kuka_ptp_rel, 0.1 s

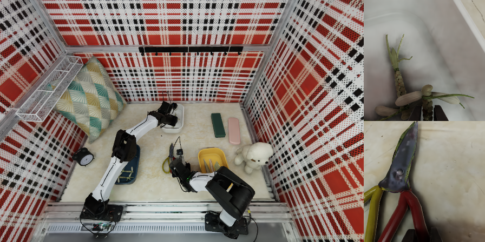R joints 52 97 33 17 22 29, 276 -49 14, 67 27 -69, 28 -96 -10, 13. L joints -26 153 135 -33 7 -7, 583 0 30, 50 -38 -78, -41 -90 17, 11. Camera -72 -103 892, 61 5 -79, 8 -100 0

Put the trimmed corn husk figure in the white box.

R: GRIP(0.0)
L: GRIP(9.0)
